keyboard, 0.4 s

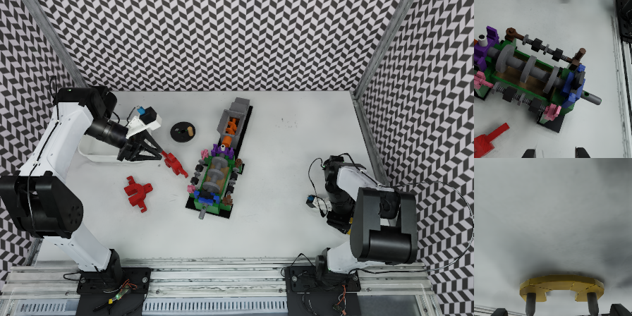R 359 853 287, 43 87 -24, 48 0 88, 63. L -212 639 404, 78 61 -9, 10 -26 -96, 24. Camera 880, 1 85 52, 100 -1 0

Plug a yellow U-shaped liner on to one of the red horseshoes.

R> f1
